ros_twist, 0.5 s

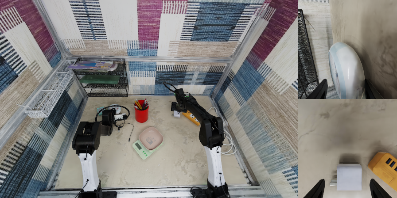R 546 -206 71, 43 -8 -90, -17 -99 1, 69. L 547 298 33, 90 -1 -43, -43 0 -90, 54. Camera -70 57 872, 67 -4 -74, -3 -100 2

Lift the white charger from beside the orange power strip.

right_twist: {linear: {x: 0.000, y: 0.000, z: 0.000}, angular: {x: 0.00, y: 0.00, z: 0.00}}
right_gripper: {position: 0.068}
left_twist: {linear: {x: 0.018, y: 0.000, z: -0.010}, angular: {x: 0.00, y: 0.00, z: 0.00}}
left_gripper: {position: 0.054}
